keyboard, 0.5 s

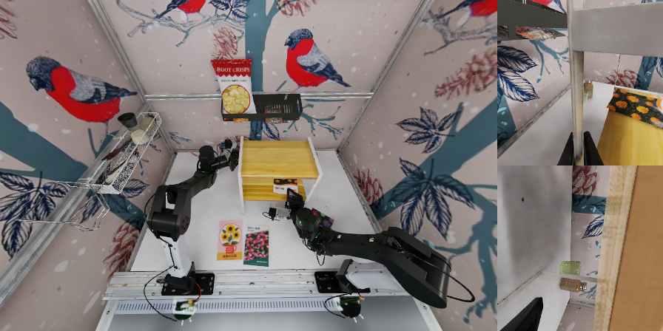R 181 659 371, -17 21 96, -4 -98 20, 66. L -22 553 538, 91 0 41, 41 0 -91, 8. Camera 796, 0 76 65, 100 0 0

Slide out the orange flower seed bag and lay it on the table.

R> d1 f6 s33 L> x4
